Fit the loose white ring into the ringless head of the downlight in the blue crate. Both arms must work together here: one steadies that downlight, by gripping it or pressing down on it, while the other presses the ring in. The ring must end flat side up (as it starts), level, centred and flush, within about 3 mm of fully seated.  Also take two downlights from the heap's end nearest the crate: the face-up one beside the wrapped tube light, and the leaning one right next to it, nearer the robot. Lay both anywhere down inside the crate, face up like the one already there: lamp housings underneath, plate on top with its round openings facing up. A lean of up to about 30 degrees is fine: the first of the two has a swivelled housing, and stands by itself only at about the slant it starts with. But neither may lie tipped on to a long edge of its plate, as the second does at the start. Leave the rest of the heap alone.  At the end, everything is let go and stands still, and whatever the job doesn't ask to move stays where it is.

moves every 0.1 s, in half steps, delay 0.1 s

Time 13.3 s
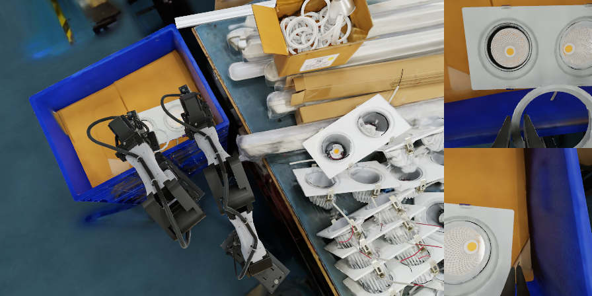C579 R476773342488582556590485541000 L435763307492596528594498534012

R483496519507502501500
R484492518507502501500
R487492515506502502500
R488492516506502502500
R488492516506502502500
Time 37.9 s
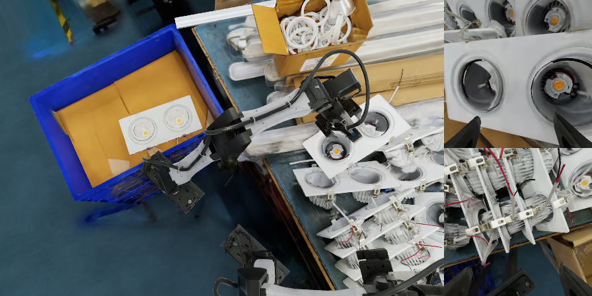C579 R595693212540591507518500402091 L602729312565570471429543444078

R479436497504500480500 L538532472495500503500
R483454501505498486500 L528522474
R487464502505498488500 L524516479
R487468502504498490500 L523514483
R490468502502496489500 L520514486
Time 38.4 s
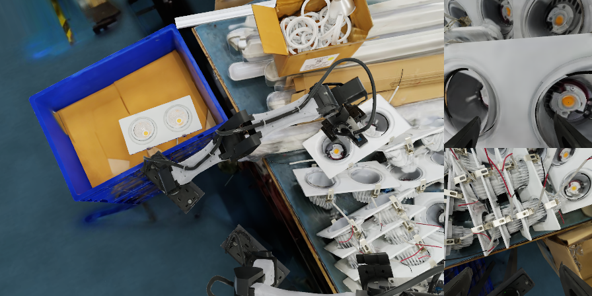C579 R593688211544589507516500401091 L606735309564570469428540444078

R490470502502496489500 L520514486
R490472502504498490500 L518512486
R490474502504498490500 L518512486
R490474502504498490500 L518512486
R490476502504498490500 L515510489
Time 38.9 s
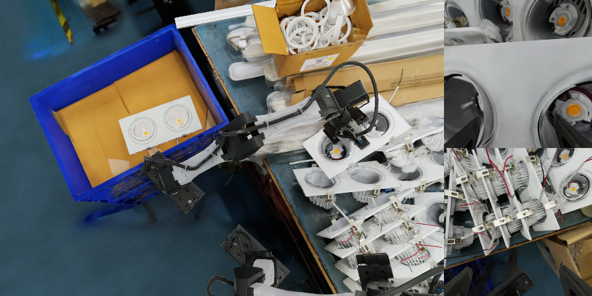C579 R593687211545589507517500401091 L609737308564570468428540444078

R490474502504498490500 L512508492
R490476502504498490500 L509504492
R490476502504498490500 L509504492
R490476502504498490500 L508504491
R490476502504498490500 L507504493
R490476502504498490500 L507504493
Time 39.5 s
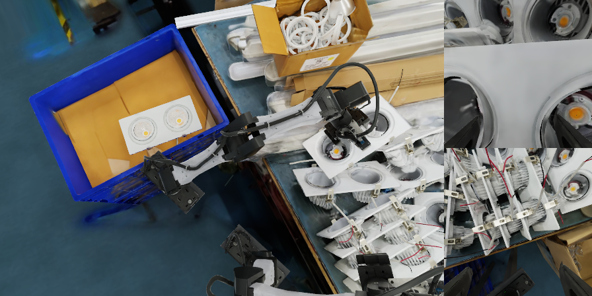C579 R593687211545589507516500401091 L609737307564570468428540444078

R492478503502496491500 L507504493
R495484503501496493500 L507504493
R499494501 L507504493
L507504493
L507504493
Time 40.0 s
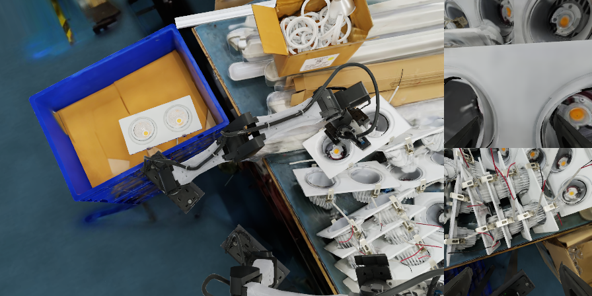C579 R591684211549587509518500402091 L610737307564570468428540444078

L505504494
L505504494
L505504494
L505504494
L505504494
L504504496
L503504497
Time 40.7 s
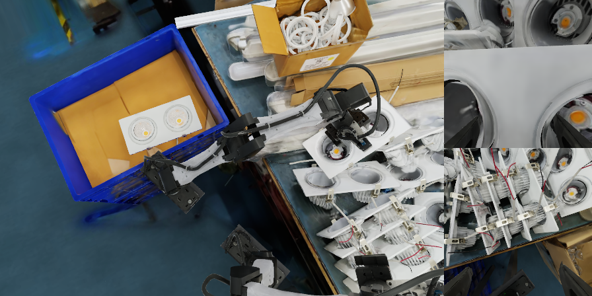C579 R591684211549587509518500402091 L610738307564570469428541444078

L500504500
L500504500
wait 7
L501504496
L504506493
L502506494500500500460
L500506494499500501460
L499504499499500501460
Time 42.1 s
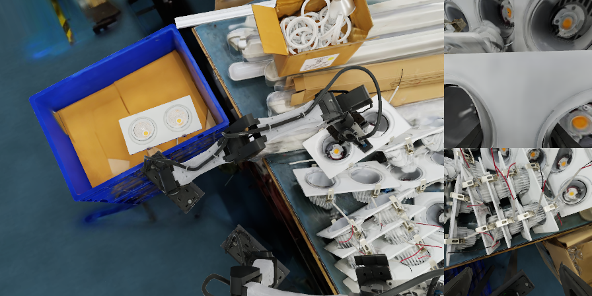C579 R591684211549587509518500402091 L611738306565570470429541444047

L496504499499500501460
L497504497499500501460
L497504497499500501460
L493490496499500499490
L490478494498502496490
L463446478498504487490
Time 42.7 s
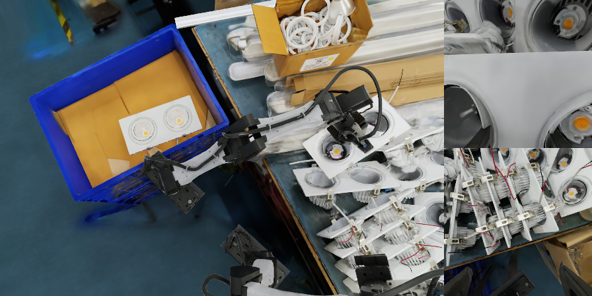C579 R591684211549587509518500402091 L612738306565570470429542443047

L436412467500508479490
L413408460500510482490
L408404459502510480490
L413398460499510477490
L413390460499510477490
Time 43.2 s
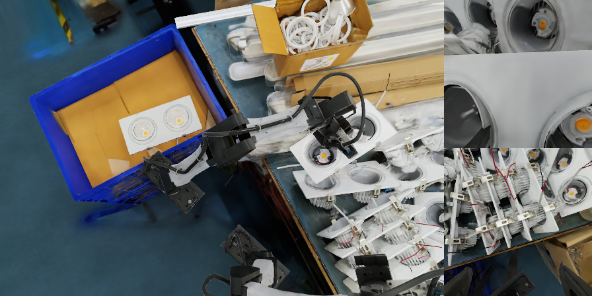C579 R591684211549587509518500402091 L599738301566569470429543444047

L414382461498510475490
L417374461497508473490
L420366461498508472490
L450366472498508469490
L452358476499506467490
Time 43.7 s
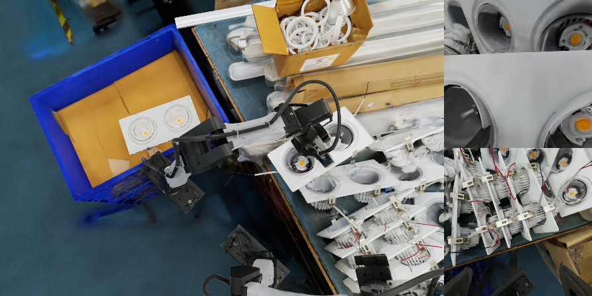C579 R591684211549587509518500402091 L581737295563571469427540444046

L445352475499506467490
L455358476499506467490
L440342474499496465490
L461356481499496465490
L436348476499486467490
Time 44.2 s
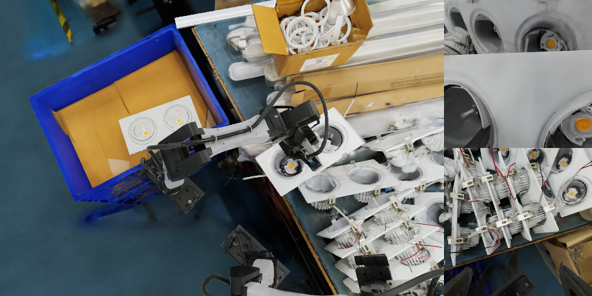C579 R591684211549587509518500402091 L569729291564571471429540442046

L458362481499490467490
L435358477498478472490
L419352474497466476490
L432368477499472477490
L448380481496472480490
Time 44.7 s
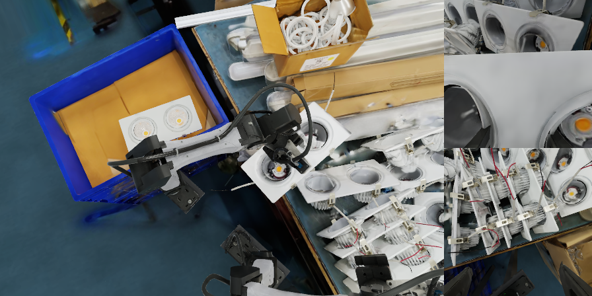C579 R591684211549587509518500402091 L555718289568572484440540431046

L458402490492468488490
L449420495489462498490
L452412500488460495490
L460400502492458488490
L463392502493458486490
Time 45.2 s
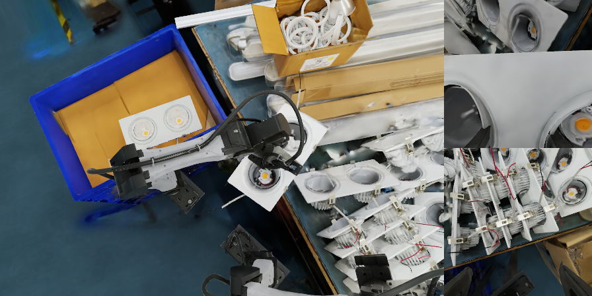C579 R591684211549587509518500402091 L544719288556583493452525416046

L465390504493456486490
L466394505492456488490
L465400506494454489490
L463406505494454489490
L462412507494454492490
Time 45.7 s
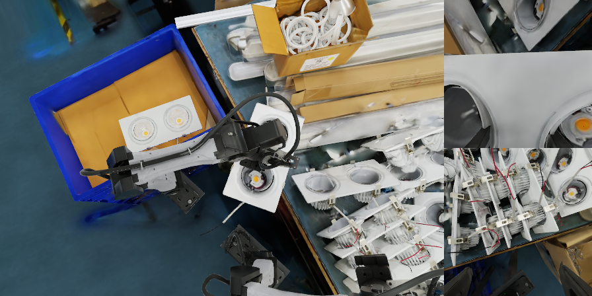C579 R591684211549587509518500402091 L535716288544590501471515406046

L461416508494454492490
L458424514495452490490
L456434517495450488490
L448444526498448485490
L441446531500446482490
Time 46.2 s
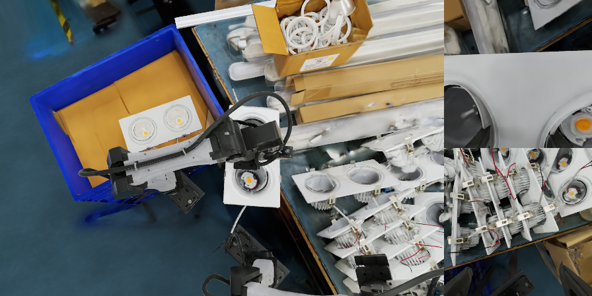C579 R591684211549587509518500402091 L525713289530595506496508400046

L434450538502442480490
L426464539502442486490
L423478536502444489490
L424484534501444490490
L424482534502446489490
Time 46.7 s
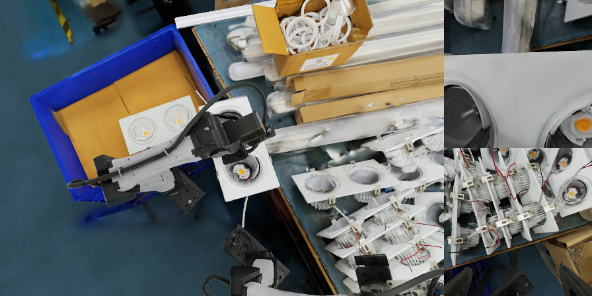C579 R591684211549587509518500402091 L513712296526595515530506405046

L423482533504446490490
L427484531504448490490
L434486527505454491490
L446486522505462491490
L454484516505468491490
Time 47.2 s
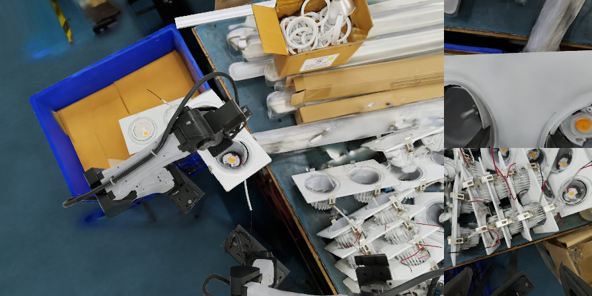C579 R591684211549587509518500402091 L499713303517596520561505421046

L460484512505474491490
L465482509507478493490
L468482506508482491490
L471484506508484491490
L471484506508484491490
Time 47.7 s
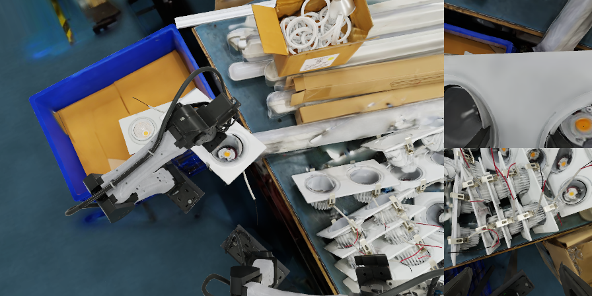C579 R591684211549587509518500402091 L494714305514597521570505429046

L476482503508488491490
L476482503508488491490
L476482503508488494490
L479482500508490494490
L483482498509492492490
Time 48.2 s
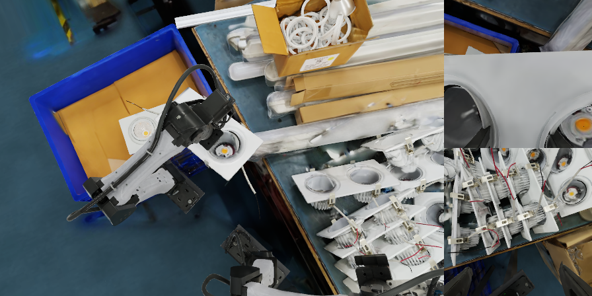C579 R591684211549587509518500402091 L491714306512597521575505434046

L487480499508494491490
L487482499509496492490
L487480499509496492490
L489480498509496492490
L489480498509496492490
L489480498509496492490
L487480499509496492490
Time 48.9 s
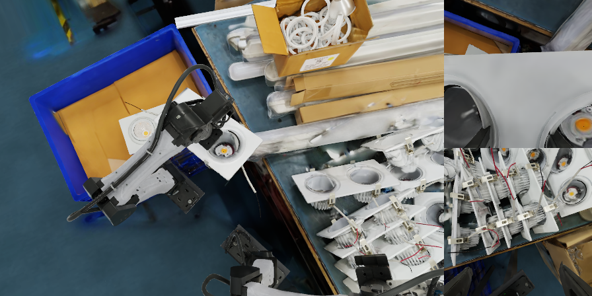C579 R591684211549587509518500402091 L491714306512597521576505435046

L487480499509496492490
L489484498509498492490
L490486499507498493490
L492488501505498494490
L494488500505498494490
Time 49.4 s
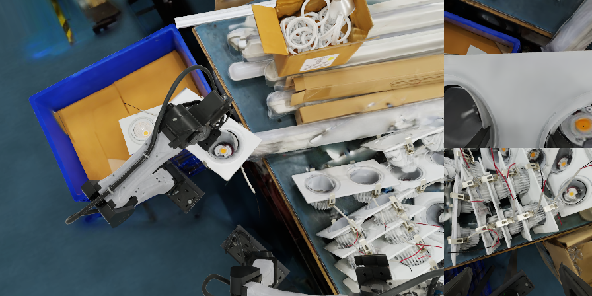C579 R591684211549587509518500402091 L490714306513597523576505435046

L496488499505500494490
L496488499505500494490
L496488499505500494490
L496488499505500494490
L496488499505500494490
L496490499505500497490
L497492500
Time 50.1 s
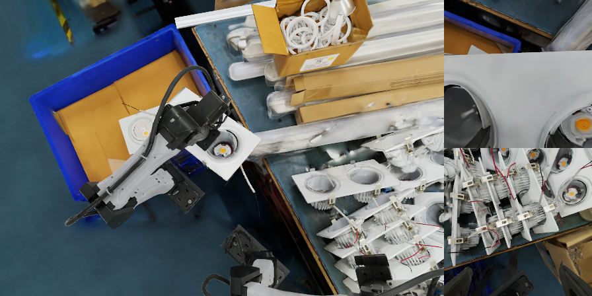C579 R591684211549587509518500402091 L490713306514596524577505436046

L499496501
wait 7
L492498509501496499490
L484500518500490500490
L468506536500480500490
L456510549499474501490
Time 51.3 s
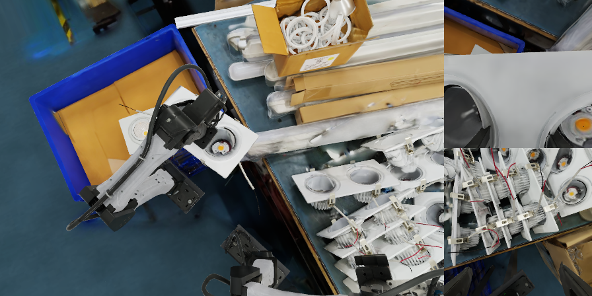C579 R591684211549587509518500402091 L486712309512596526581505442046

L450514560499470504490
L452520564497470503490
L450522565496470504490
L449522564496470504490
L449522564495470503490
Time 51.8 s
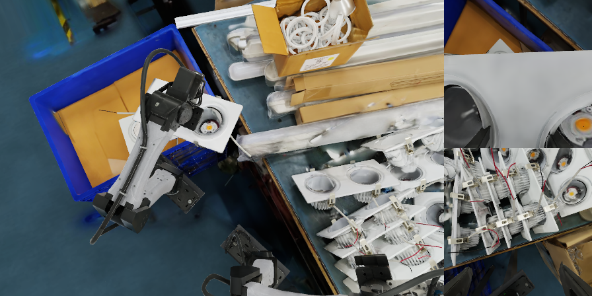C579 R591684211549587509518500402091 L475714320504596528593507463046

L449520567497470503490
L448514568500470503490
L446510570500468503490
L445506571503468505490
L444504576506468508490
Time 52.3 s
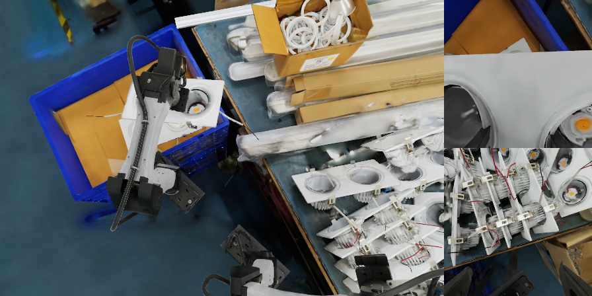C579 R591684211549587509518500402091 L462720334494597523599509487046

L442504574506466508490
L439508572508466512490
L436514572511468515490
L435516571511470518490
L432516568510470522490
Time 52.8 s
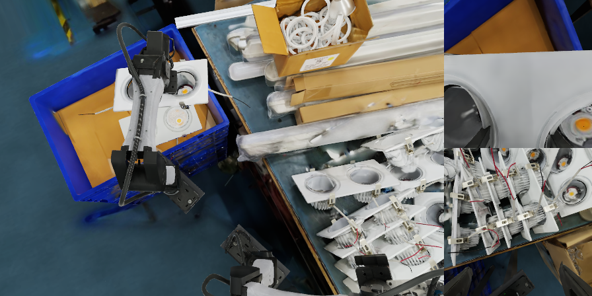C579 R591684211549587509518500402091 L451725347483596523598516506046

L429516568510472525490
L429514568512472526490
L426512568513470528490
L422510567513470528490
L421510569512468529490
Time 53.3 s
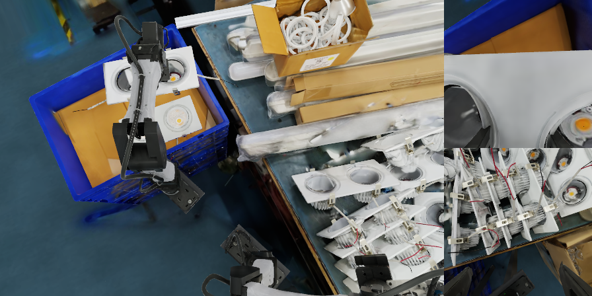C579 R591684211549587509518500402091 L439733359468592522594527521046

L419508567513468530490
L419506567513468533490
L418504566513468533490
L415504563512468535490
L413504565514468536490
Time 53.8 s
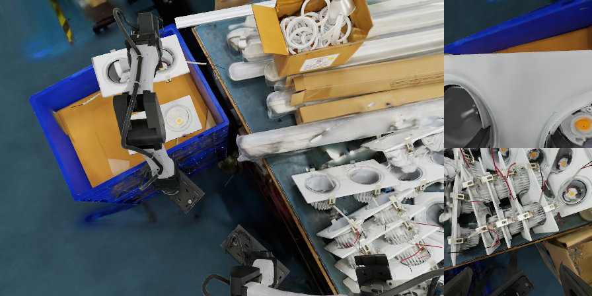C579 R591684211549587509518500402091 L428741371454587519586537536046

L413504562514468536490
L425518551513472533490
L436530539512478529490
L445540529509480526490
L460548512506484524490
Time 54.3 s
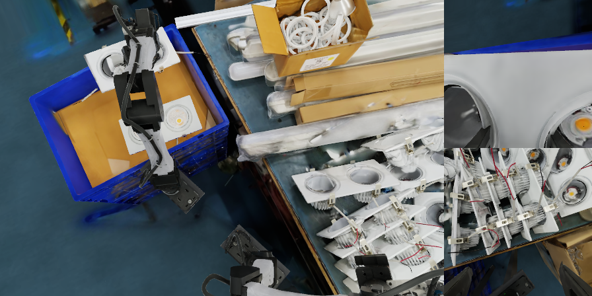C579 R591684211549587509518500402091 L419751381445582517577543547046

L470554500504488522490
L477560487501490520490
L478570480492490515490
L476578484485492511490
L477556487487492512490
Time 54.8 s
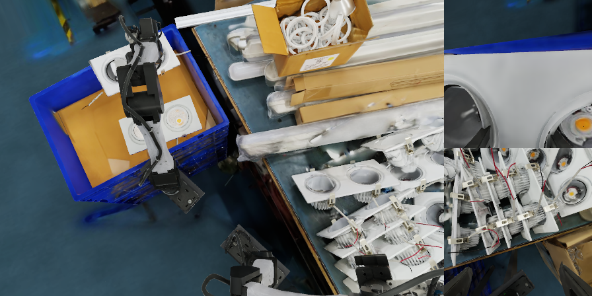C579 R591684211549587509518500402091 L417766383443580517575543550046

L470542500486494509490
L467522522491496508490
L471500530498496509490
L480498528501498508490
L487502518499500507490
